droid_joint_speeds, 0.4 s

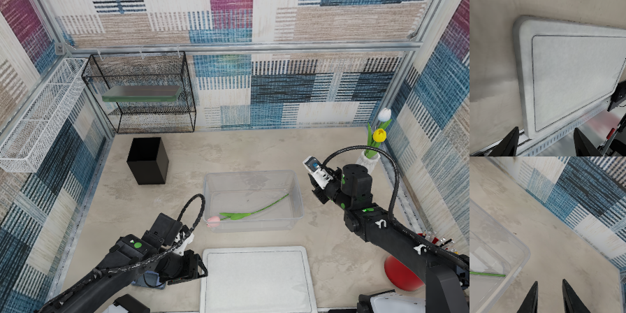R joints 10 71 34 15 -9 -33, 379 -208 173, 86 32 -40, 49 -75 44, 24. L joints -30 53 30 -49 27 -34, 116 147 78, -2 -53 -85, 1 -85 53, 53. Camera -117 30 872, 63 0 -77, -2 -100 -2

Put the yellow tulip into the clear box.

[-0.29, 0.01, -0.36, 0.84, 0.11, 0.33, 0.73, 0.00, 0.00, 0.00, 0.00, 0.00, 0.00, 0.42]
